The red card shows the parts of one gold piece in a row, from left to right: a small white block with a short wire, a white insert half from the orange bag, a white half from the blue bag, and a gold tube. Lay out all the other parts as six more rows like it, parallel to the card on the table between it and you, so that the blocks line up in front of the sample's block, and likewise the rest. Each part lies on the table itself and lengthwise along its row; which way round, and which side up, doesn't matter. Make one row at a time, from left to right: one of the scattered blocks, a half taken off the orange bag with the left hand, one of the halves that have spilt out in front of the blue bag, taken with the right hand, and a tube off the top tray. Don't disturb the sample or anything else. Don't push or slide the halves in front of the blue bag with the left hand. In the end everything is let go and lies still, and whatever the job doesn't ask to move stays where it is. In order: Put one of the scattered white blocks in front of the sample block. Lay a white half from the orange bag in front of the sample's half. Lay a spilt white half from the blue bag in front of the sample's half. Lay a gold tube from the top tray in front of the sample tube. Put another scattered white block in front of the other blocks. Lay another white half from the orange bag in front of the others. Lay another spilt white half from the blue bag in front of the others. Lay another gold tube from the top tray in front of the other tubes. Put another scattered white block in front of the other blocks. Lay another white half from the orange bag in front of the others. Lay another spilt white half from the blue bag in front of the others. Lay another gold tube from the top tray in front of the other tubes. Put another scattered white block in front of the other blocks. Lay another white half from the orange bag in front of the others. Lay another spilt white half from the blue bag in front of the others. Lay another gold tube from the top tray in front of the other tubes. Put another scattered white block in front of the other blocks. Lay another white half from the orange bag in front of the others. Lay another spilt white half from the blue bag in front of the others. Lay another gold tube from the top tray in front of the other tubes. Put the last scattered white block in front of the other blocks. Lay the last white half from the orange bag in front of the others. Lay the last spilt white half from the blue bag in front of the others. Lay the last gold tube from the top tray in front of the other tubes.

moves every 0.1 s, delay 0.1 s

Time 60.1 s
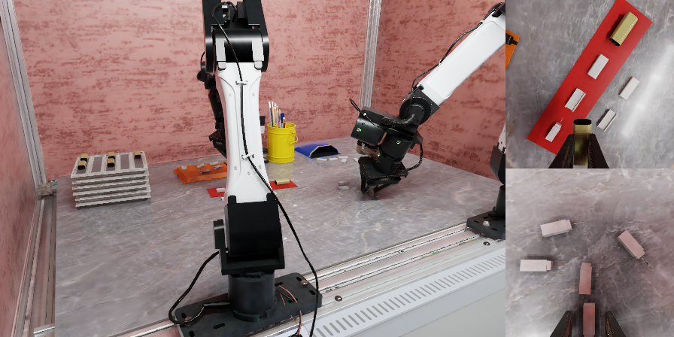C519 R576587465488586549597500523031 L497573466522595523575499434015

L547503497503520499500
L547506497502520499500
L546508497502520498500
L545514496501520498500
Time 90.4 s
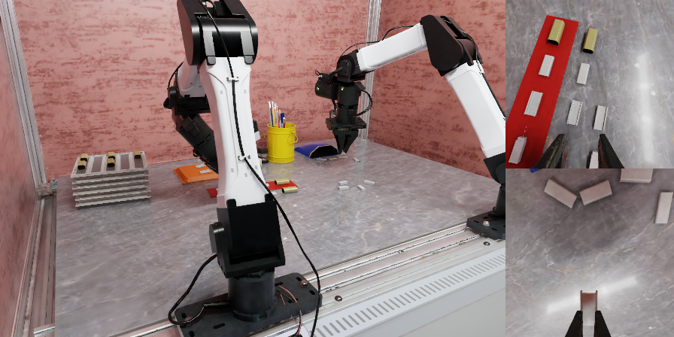C519 R568575509501599516599497514013 L494576453555577531552497415032

R473501464501470504500 L456476518501474506500
R473501463500471503500 L454475519501474506500
R473502463500471503500 L454476518501473507500
R473502462499471502500 L454476519501473507500
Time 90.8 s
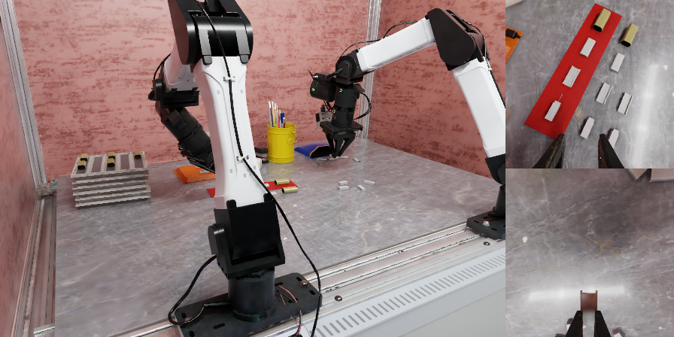C519 R561575499495598517591498541013 L482573456546580540571494430032

R474503461499471502500 L453475519501473507500
R473502462499471502500 L452474519501473507500
R474502462499471502500 L451475519501473506500
R473502462498471502500 L451479517500472505500
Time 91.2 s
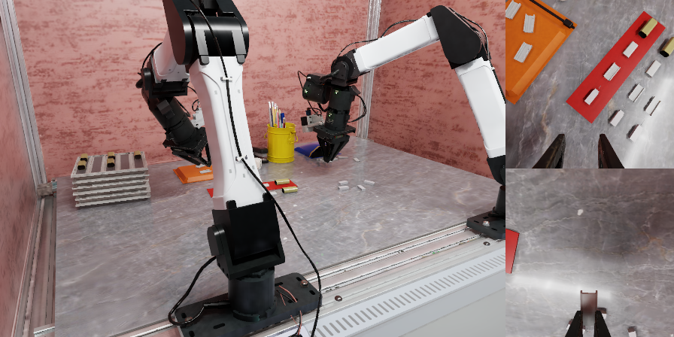C519 R553575489491598515576497565013 L471568461533582548586496449032

R473502462498471501500 L451483516499472505500
R471503462498471501500 L450488516498472504500
R469502462498470501500 L450491516497472503500
R467502464498470501500 L449491514497471503500
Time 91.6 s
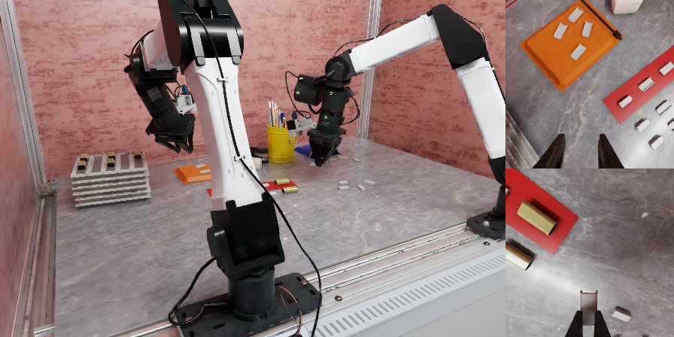C519 R544574478486598513552497585013 L456561467517583554596498473032

R467506464497471500500 L449490513496471503500
R468513463496471498500 L449490513496471503500
R469517462496471497500 L448490513496471502500
R470518461496471496500 L448494511496471502505
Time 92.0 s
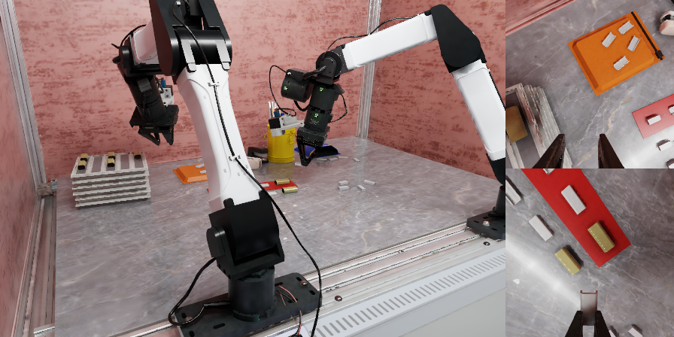C519 R534572471481598510530496595013 L445558472504584554600498494032

R470517461496470497500 L447497510496471501505
R471519462496470497500 L451504508496472501500
R473522463496471496500 L455510506496473501500
R484521471496479496500 L469510501496480501500
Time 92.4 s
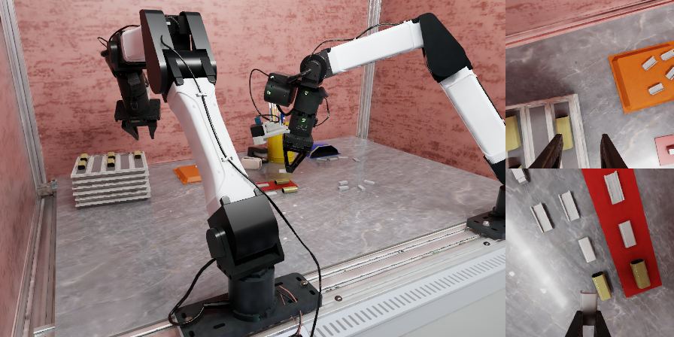C519 R523573462479598505502495600013 L431557477492585552598498518037

R488525474495480496500 L479512499497485502500
R492528477495481496500 L486511499498488503500
R490528479496482497500 L488509500499490503500
R493530480496484497500 L489512501500492504500
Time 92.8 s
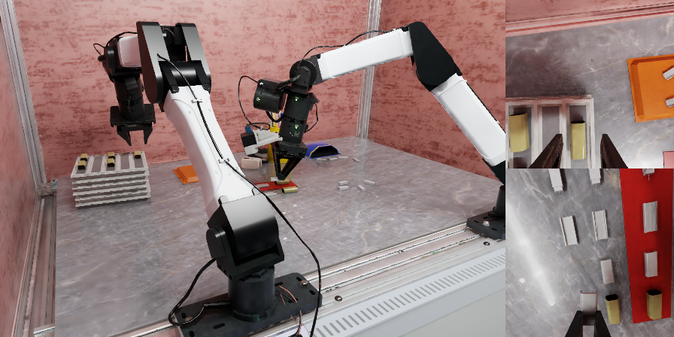C519 R518577458480598502483495598013 L427560477488587547595497530037

R496528483496487497500 L489512502500494504500
R496526486496489498500 L489512502501495504500
R497523491496492499500 L491505503502496505500
R498522493495495499500 L494504501502496505500
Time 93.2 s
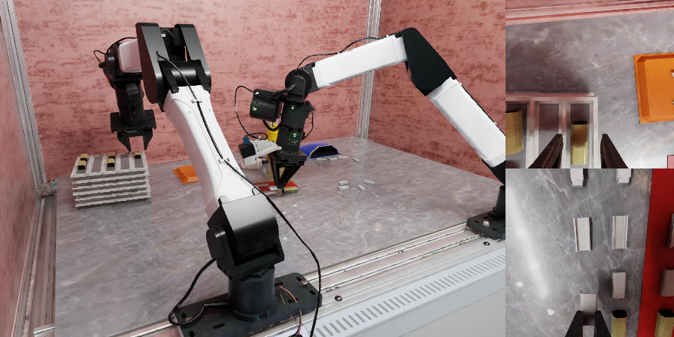C519 R517581456482598500473495596013 L427564476487588545594497533037

R499521495495497499500 L496501500502496505500
R501523496495498498500 L496496499503496506500
R502524497495498498500 L497497498502496505500
R503523496495499498500 L496497498501496505500
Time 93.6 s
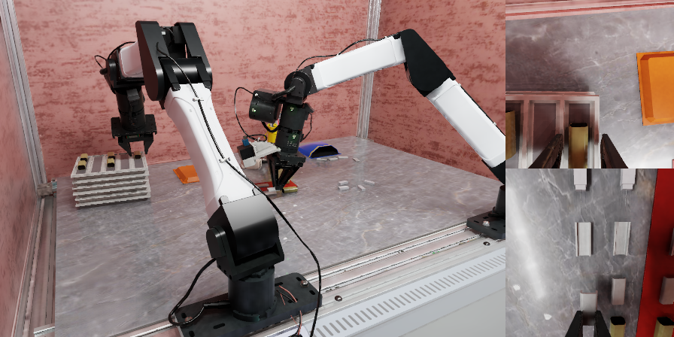C519 R517582457481598499470495595013 L427567476487588546594497533037

R503521494495499498500 L496497498500496504500
R503521492495499497500 L496497498500497504500
R504521491495499497500 L497497498500497504500
R504520491495499497500 L497497498500497504500
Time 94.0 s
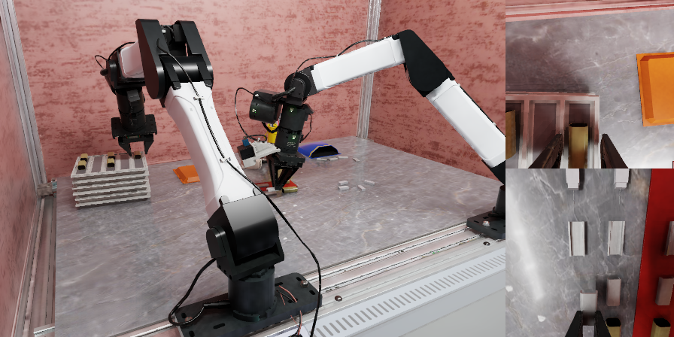C519 R516582458480598499470494595013 L427567476486587547594497534037

R504519492495499497500 L497497498500497503500
R503513494497499498500 L497497498500498503500
R500505496 L498496498
L498497498
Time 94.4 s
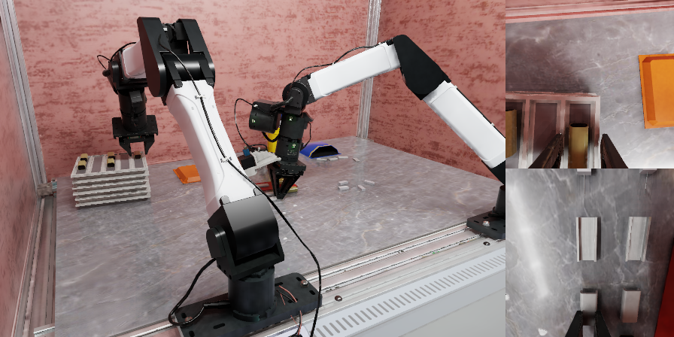C519 R518588456483598495469499595013 L427567476483587547594499535037

R498497499 L498496499
R499497500 L499496500
R500498501 L499496500
R500498501 L499496500
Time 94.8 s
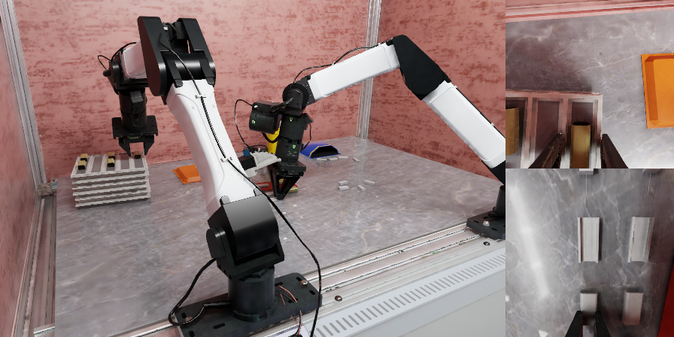C519 R517588456483598495469499595013 L427567475482587546593500536037

R500498500 L499496500
R500498500 L500496501
R500498500 L500496501
R500498501 L500496501
R500498501 L500496502
R500498501 L500496502
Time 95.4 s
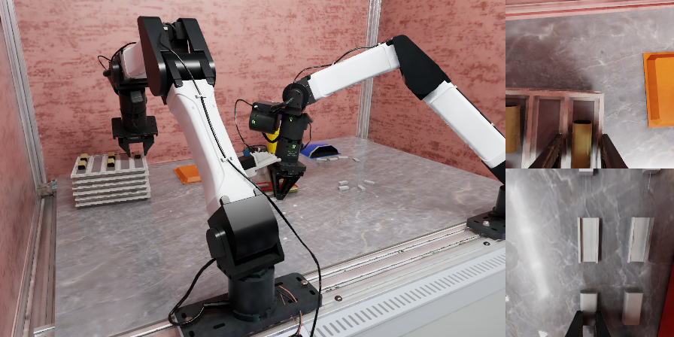C519 R517588456483598495469499595013 L427567475482587545593501536037

R500498500 L500496502
R500498500 L500498502
R500498501 L500498502
R500498501
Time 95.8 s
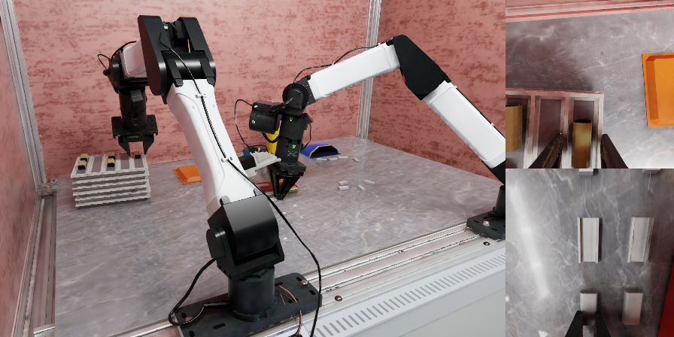C519 R517588456483598495469499595013 L426566475482587545593501536037

R500497501500500500519 L499499501
R500496500500500500519 L500499502
R500485500500500500513 L500499502
R500474500 L500499502
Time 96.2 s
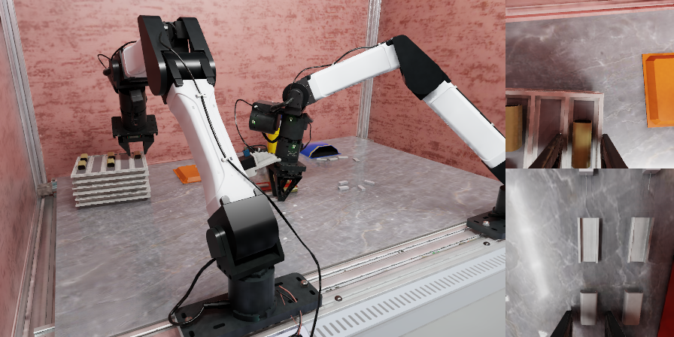C519 R517588456483598495469499595031 L426566475482587545593501536037

R507466504500504502500
R515464507500508503500
R527471511499513504500
R533479516499516504500
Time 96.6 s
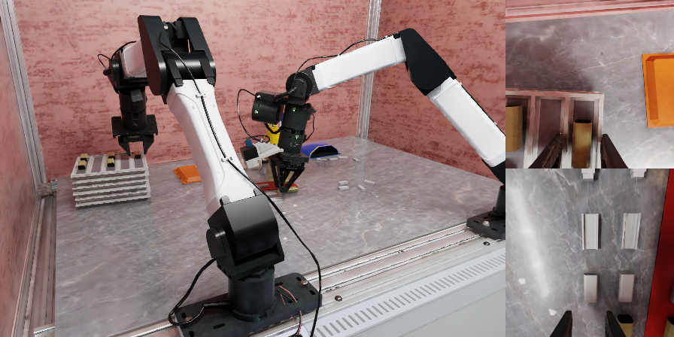C519 R520581456482598495471499596031 L426566475482587546593501536037

R534489519499518505500
R529494520499519507500
R527495519500519508500
R524494519500518510500
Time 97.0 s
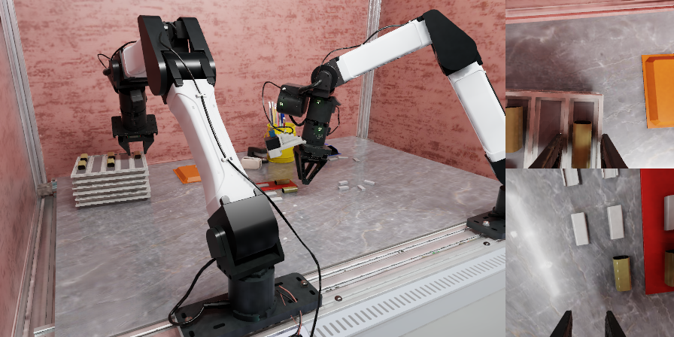C519 R536579462481598498490500599031 L426566475482587546593501536037

R523492520501518510500
R523493520501518510500
R523494520501518510500
R525495519501518510500
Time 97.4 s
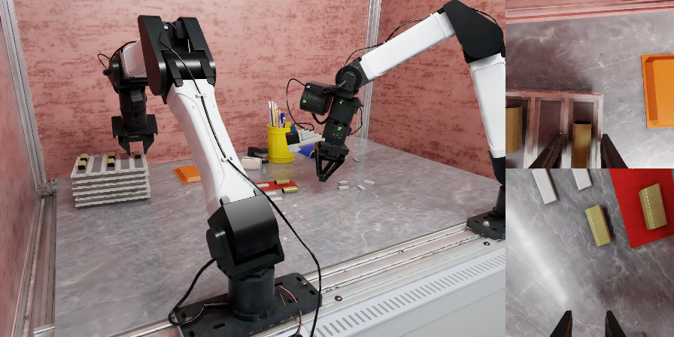C519 R546579466476597502505499600031 L426566475482587546593501536037

R525495520501518510500
R524495521502518509500
R524495522502518509500 L500499500500500500472
R525495521502518509500 L500499500500500500472
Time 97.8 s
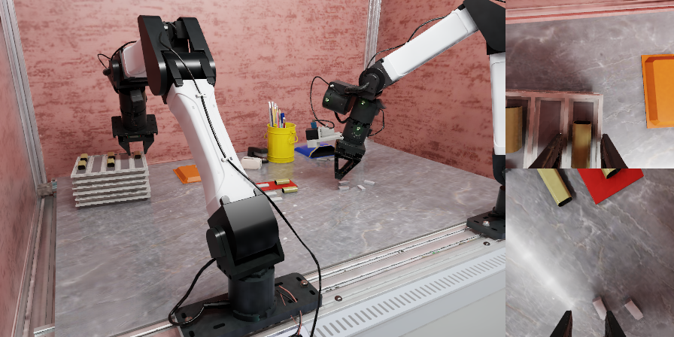C519 R558579472472596507522499598031 L426566475482587546593501536031

R527496521502518509500 L500499500500500500485
R527497522503518509500 L500500500500500499495
R526498522503517508500 L500500500499500499494
R526499522503517508500 L500501499499500499494
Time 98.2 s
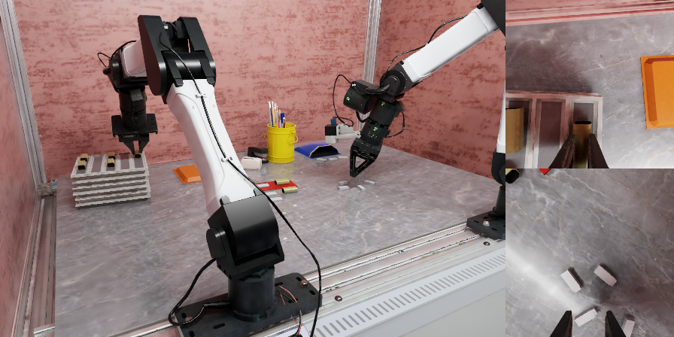C519 R570580477469594514540499592031 L426565476481586547593501536015

R524501522504516508500 L501497498498500499504
R522503520504515507500 L503495496497500498500
R512501515503510506500 L502495497
R504502512503507506500 L501491497
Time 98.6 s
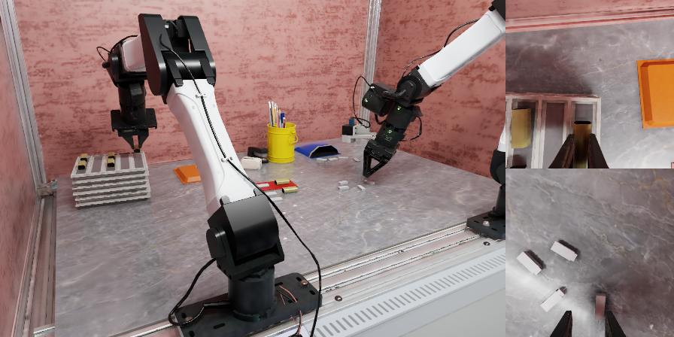C519 R580582482469593521554499584031 L426561476481586548593501536015

R499503510503505505500 L502494496497500498500
R499505508503505505500 L503493496497500498500
R498502507502504504500 L503501496497500498500
R497503507502503504500 L503505496496500497500
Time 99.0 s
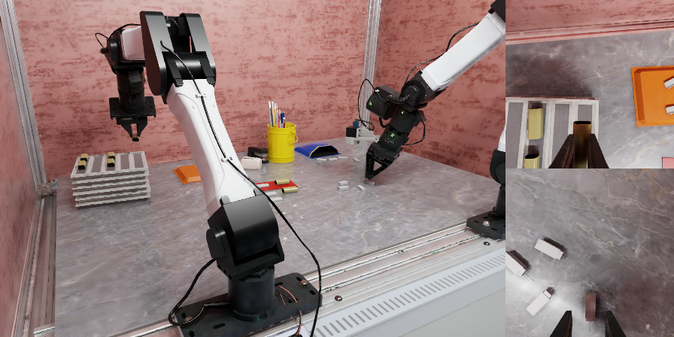C519 R581584483468592523557499582031 L426554477480585549593501536015

R496504507502503503500 L502506495496500497500
R497506505501502503500 L501502497496500498500
R498507504500502502500 L501506498496500498500
R498509502 L502511498496500497500
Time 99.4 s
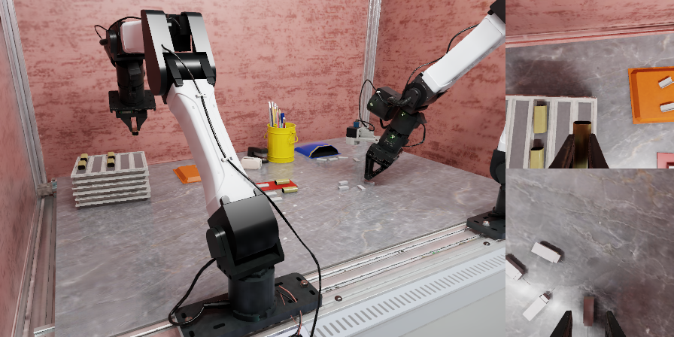C519 R581584484466591525557499582031 L426550476480584550593501536015

R498511500 L501518497495499497500
R499511499 L501521497494499497500
R498508500 L500520498495499497500
R497505502 L499519498495499497500
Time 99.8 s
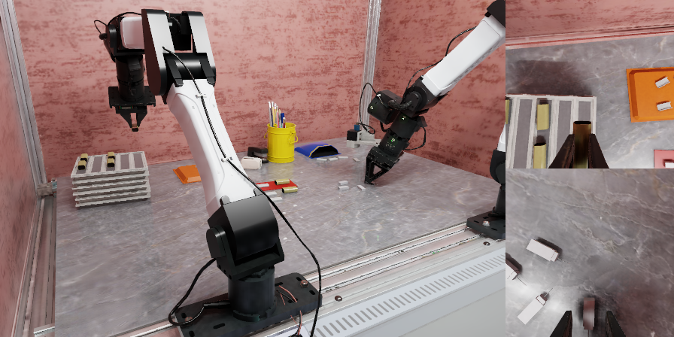C519 R582586483466591525558499582031 L426548476480585550593501536015

R497504502 L498520499496499497500
R497504502 L499521499496499497500
R498504502 L499522499495499497500
R499504501 L500520499496500498500
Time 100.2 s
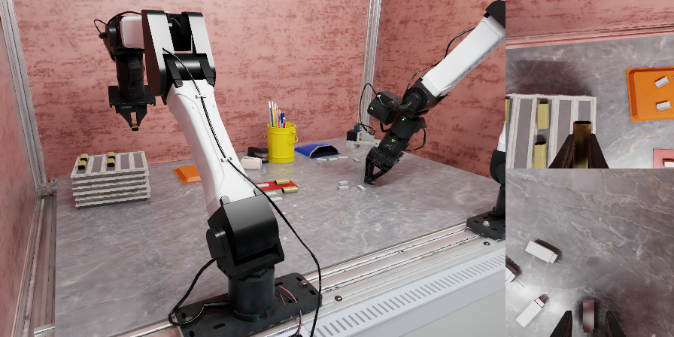C519 R581587484466591525558499581031 L426548476480585549593501536015

R499502501 L500514499497500498500
L500504499
hold
hold
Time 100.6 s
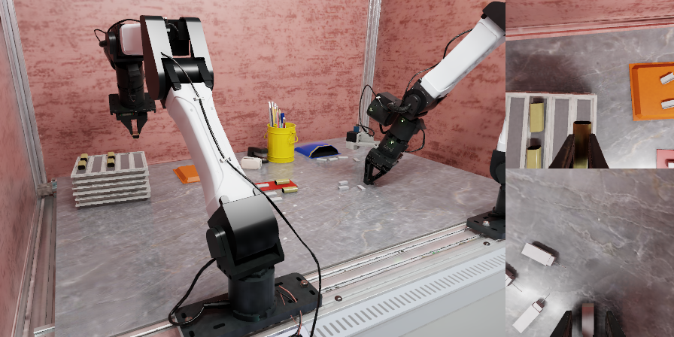C519 R581588484466590526559500581031 L426553476482587546593500536015

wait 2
L508491498500504500500
L516482497500509500500
L528485496500514500500
L537487495502518501500
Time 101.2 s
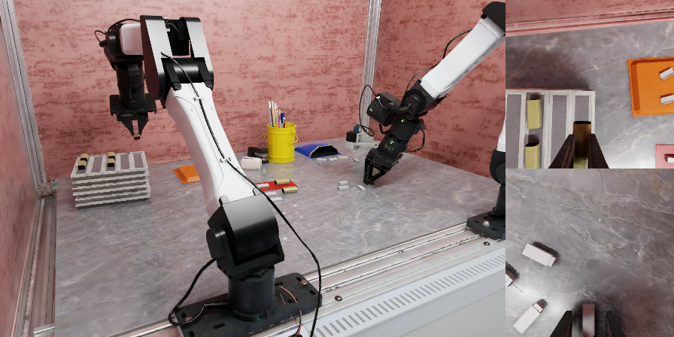C519 R581588484466590525559500581031 L428553474485588545594500533015

L546495495503520502500
L547496498505521503500
L531488505508516504500
L527488507510516504500
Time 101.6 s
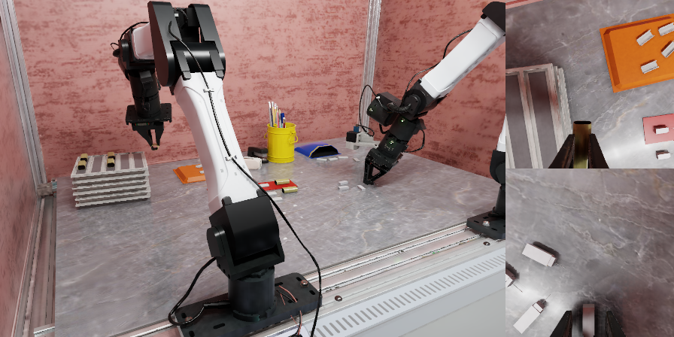C519 R581588484466590525559500581031 L442559470496591541599497516015

L529492505510517504500
L525490502508514504500
L531488504508516503500
L534488506509518503500
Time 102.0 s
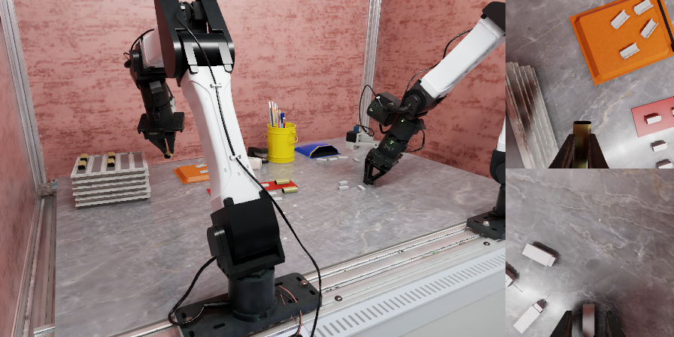C519 R581588484466590525559500581031 L450564469501590543600497503015

L540490501508520503500
L544491499508521502500
L545489500508521502500
L544488500508521502500
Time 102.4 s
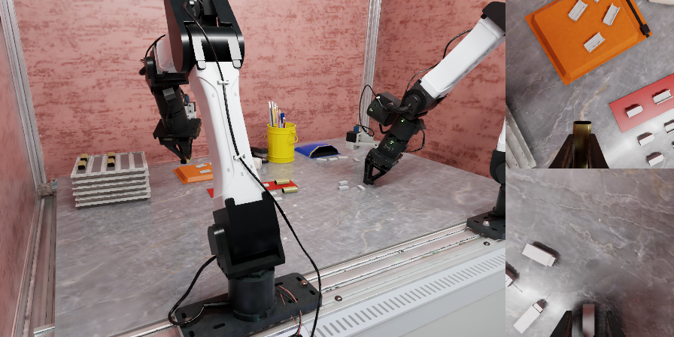C519 R581588484466590525559500581031 L463568468510590543599497483015

L544489500508521502500
L544490499508522501500
L545492498507522501500
L545492497507521500500
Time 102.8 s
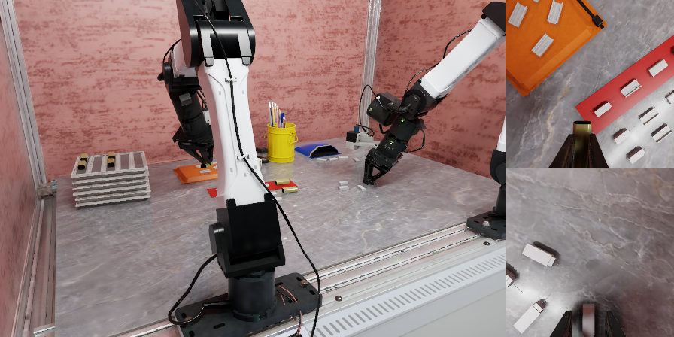C519 R581588484466590525559500581031 L474570466518589541594497466015

L546492497507521500500
L546492496507521500500
L546492496507521500500
L546493494507521500500
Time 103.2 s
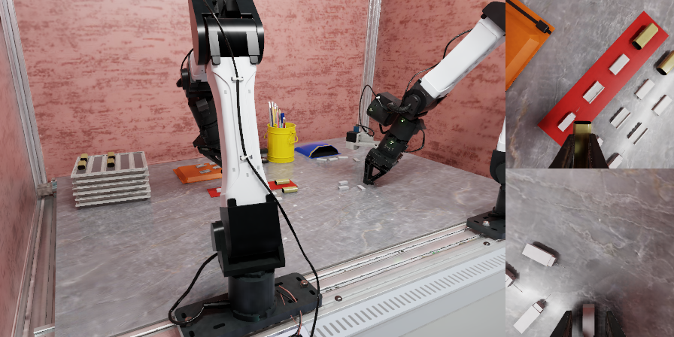C519 R581588484466590525559500581031 L488573465526589537585497448015

L546494493506521499500
L546494492506521499500
L547494492506521498500
L547495491506521498500
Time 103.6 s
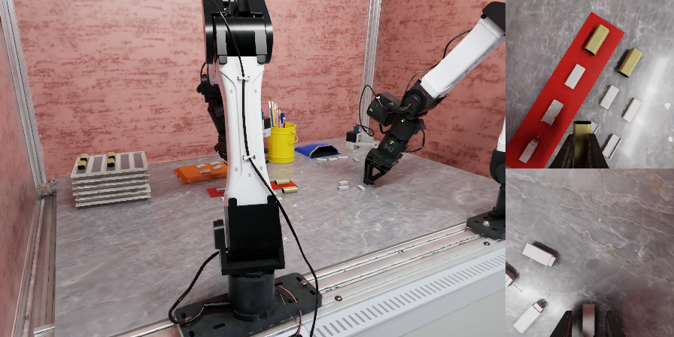C519 R581588484466590525559500581031 L502576462533589532573497432015

L548495491506521498500
L547496491505521498500
L547499490505521498500
L544503490504520498500
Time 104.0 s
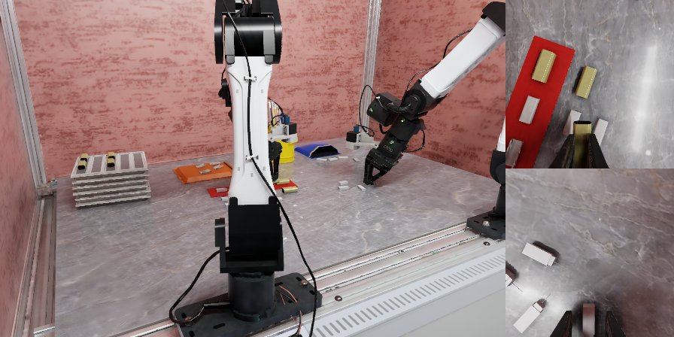C519 R581588484466590525559500581031 L516578460539588526558498419015

L531503492503514497500
L526507493502513497500
L522512494501512497500
L522515493500512498500
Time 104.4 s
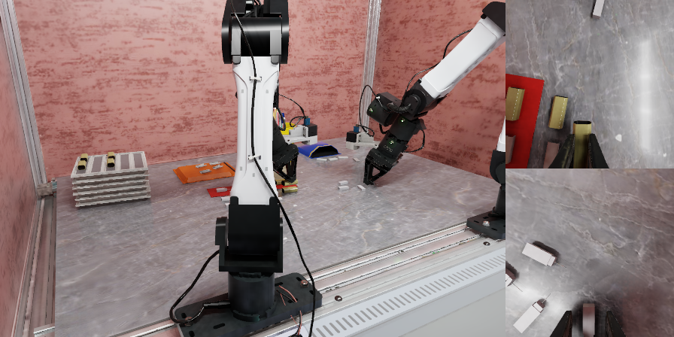C519 R581588484466590525559500581031 L525579459543588523545501411015

L519516493499512498500
L514513494500510498500
L508511496500508497500
L505507500501506497500
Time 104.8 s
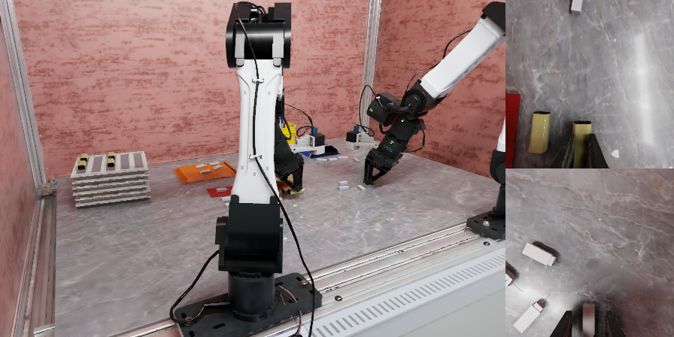C519 R581588484466590525559500581031 L529584457544588517537500407015

L503506502501504497500
L502504504501503497500
L501503506501502497500
L501500506502502497500
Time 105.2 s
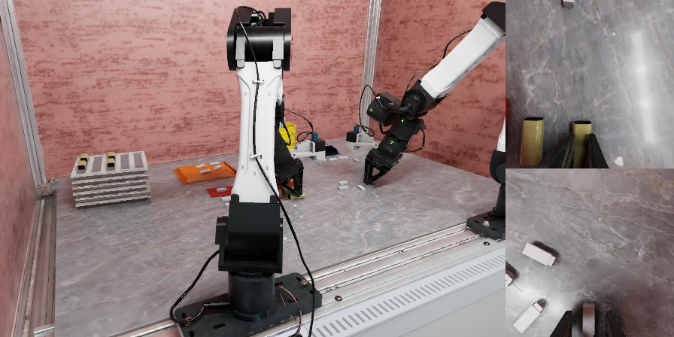C519 R581588484466590525559500581031 L529587457545588516534499406015

L500500505501501498500
L500500503
L500500502
hold
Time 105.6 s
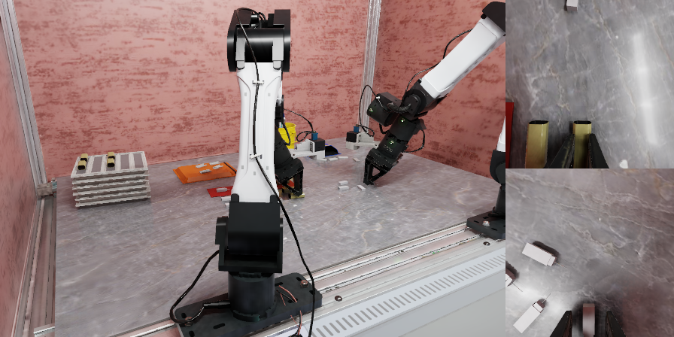C519 R581588484466590525559500581031 L529587458546587516533500406015

hold
L500499502500501498518
L500498501500501499518
L500486500500501499513
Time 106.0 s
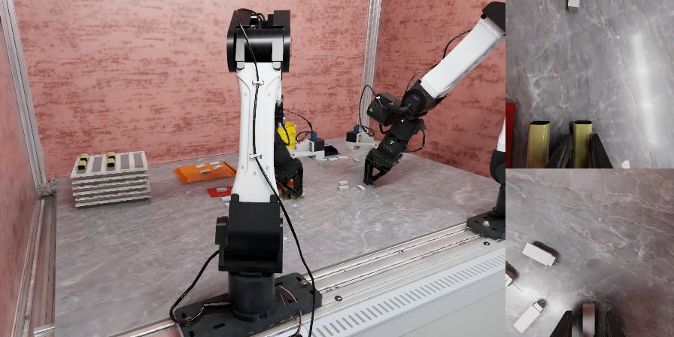C519 R581588484466590525559500581031 L529587459546587516533500406032

L501473499
L494466503501498498500
L486463506501495497500
L475466509502493496500
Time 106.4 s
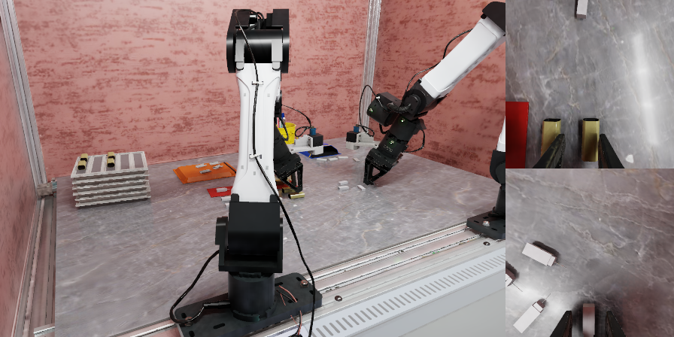C519 R581588484466590525559500581031 L528584461546587516534500406032

L470469513503492495500
L468473514504491495500
L470478515503492495500
L471483515503492494500
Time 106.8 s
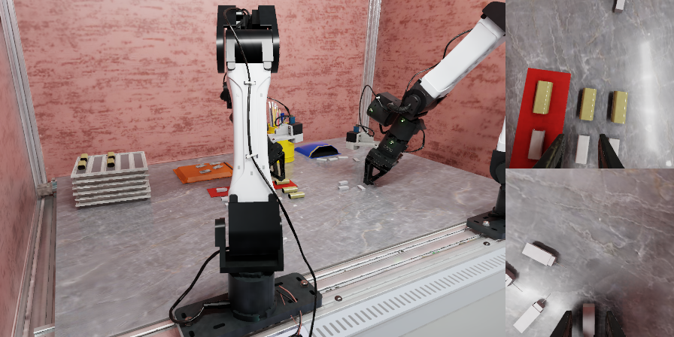C519 R581588484466590525559500581031 L516578466547585523544501410032

L471487516502493494500
L471494515501493494500
L470497514500493494500
R500500500500500500475 L471496514501492494500
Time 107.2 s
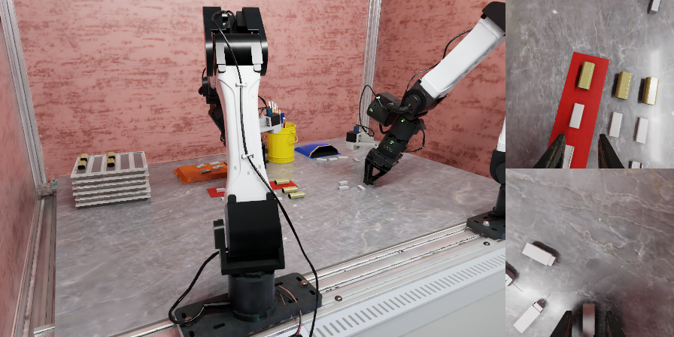C519 R581588484466590525559500581031 L504575473548582531553502415032

R500501500500500500475 L471494515502492494500
R500502500500500500488 L471493516502492494505
R500503500 L471493518502492494500
R500501500 L471493517501491494500
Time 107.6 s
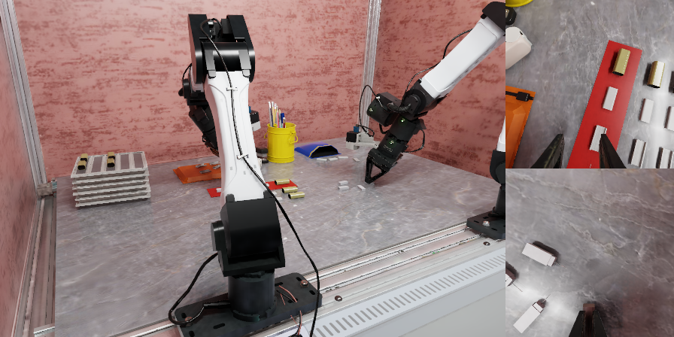C519 R581588484466590525559500581008 L493575478547580538560502420035

L471494516501491494500
R500493500 L471494516501491494500
R501485500 L471495516501491494500
R501476501 L472495516501491494500
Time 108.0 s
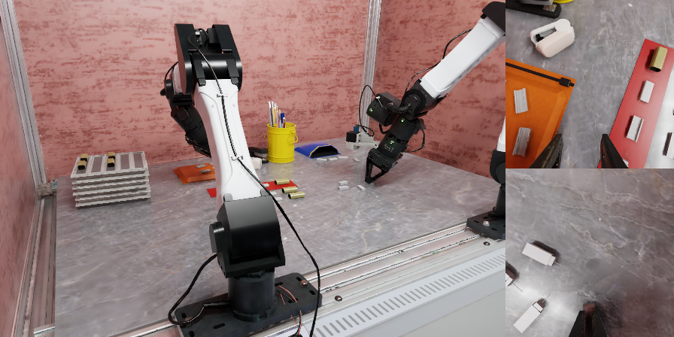C519 R581587484466591525559500581008 L481574485545577545568503426037

R501471500 L476495513501492494500
R501473499 L483495510500493494500
R503480498 L487496508500494494500
R504486496 L490496507500495495500
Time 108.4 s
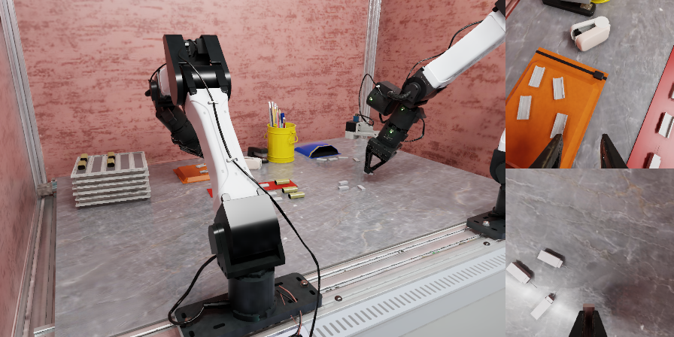C519 R580580485465590526559500581008 L471574490543574551574503433037

R504489497 L492496506500496495500
R503488498 L493496505500496496500
R502488500 L495496504500496496500
R501488500 L496497503500497496500
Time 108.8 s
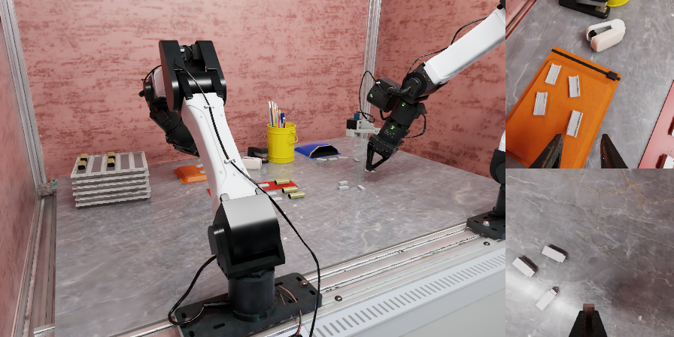C519 R581578484467591524559501581008 L467573492543573553577502436037

R501489500 L496497504501497496500
R501489501 L495497505501497497500
R501489501 L495497505501497497500
R500490501 L497495505501498498500
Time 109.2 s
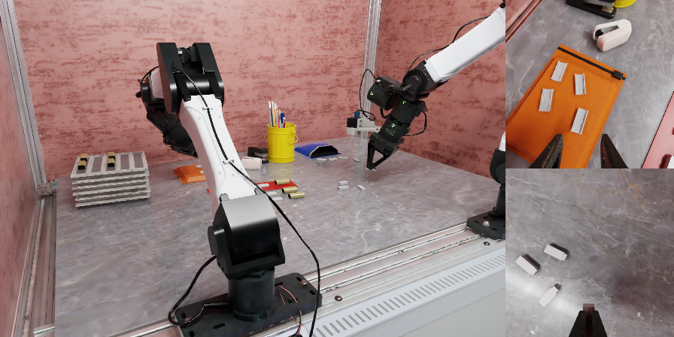C519 R581577484467591524559501581008 L465574493542572555579501438037

R500491501 L499495504
R500492501 L501496502
R500492502 L502497501
R500492502503500502500 L503498500
